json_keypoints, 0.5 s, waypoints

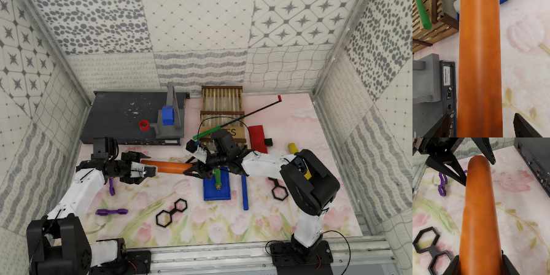R 287 68 116, 4 89 -45, 97 -14 -19, 41. L 300 219 121, 41 -56 -72, -82 12 -56, 64. Camera -138 5 928, 57 -1 -82, -5 -100 -2
{"right": {"points": [282.2, -38.6, 169.8, 256.8, 72.6, 121.6, 316.5, 64.3, 110.0]}, "left": {"points": [251.0, 286.5, 207.2, 265.6, 224.1, 97.4, 334.3, 213.8, 144.5]}}

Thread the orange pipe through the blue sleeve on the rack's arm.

{"right": {"points": [267.7, -88.9, 169.6, 257.9, 18.3, 115.6, 277.4, 16.2, 111.7]}, "left": {"points": [251.0, 286.4, 207.4, 265.5, 224.1, 97.4, 334.6, 213.7, 144.8]}}
